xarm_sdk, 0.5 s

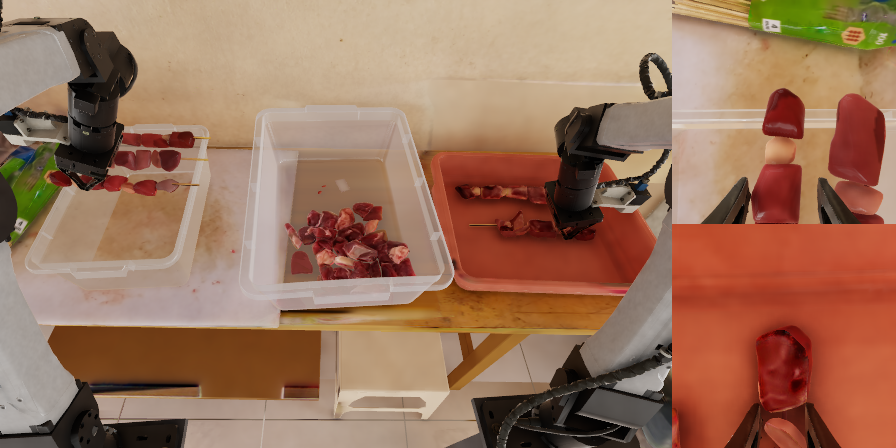R 329 -474 19, -6 -34 -94, -99 13 2, 31. L 400 388 139, 6 49 -87, 100 -2 5, 47. Camera -59 11 570, 61 -5 -79, -7 -100 2
right.set_servo_cartesian([328.9, -474.1, 18.6, 179.1, -19.9, -96.9])
right.set_gripper_position(285)
left.set_servo_cartesian([399.9, 388.4, 139.0, 176.5, -29.6, 90.6])
left.set_gripper_position(427)

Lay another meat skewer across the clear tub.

right.set_servo_cartesian([334.7, -446.0, 122.7, 187.7, -11.5, -90.7])
right.set_gripper_position(0)
left.set_servo_cartesian([390.1, 378.2, 210.7, 168.1, -21.0, 85.1])
left.set_gripper_position(492)
